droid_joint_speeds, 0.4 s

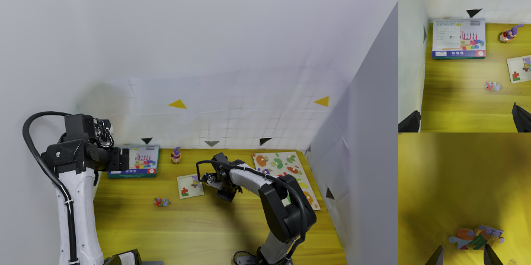R joints 24 99 55 -44 7 -36, 270 -131 26, 8 -8 -99, 87 -49 11, 39. L joints 13 77 99 -84 6 11, 276 273 324, 48 0 -88, 1 -100 0, 92. Camera -77 23 903, 62 -4 -78, -5 -100 2

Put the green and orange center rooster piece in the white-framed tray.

[-0.01, 0.00, -0.01, 0.02, -0.01, 0.00, 0.59, 0.00, 0.00, 0.00, 0.00, 0.00, 0.00, 0.00]
